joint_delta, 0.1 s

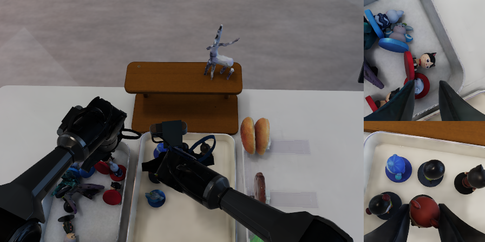R joints 52 123 -100 -26 54 57, 367 51 98, 48 7 -88, 14 -99 0, 26. L joints -22 107 -82 19 64 -94, 386 225 114, 20 24 -95, 90 -43 8, 23. Camera 5 -12 866, 52 7 -85, 6 -100 -4

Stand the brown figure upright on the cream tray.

R501504509490486507474 L508513501496520496501
